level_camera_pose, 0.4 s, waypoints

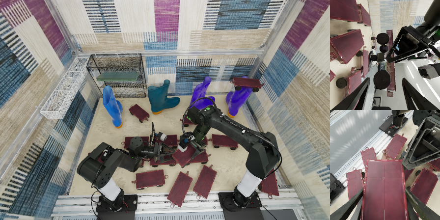R 96 703 301, -47 76 -45, -66 4 75, 75. L 25 718 298, 99 0 -11, 0 -100 1, 66. Camera 879, -1 78 63, 100 2 0
R524676325453576455434504575075 L506680325599500489500400501066

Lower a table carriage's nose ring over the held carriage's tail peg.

R524676326453576456434503575067 L493679328600503493503400495086
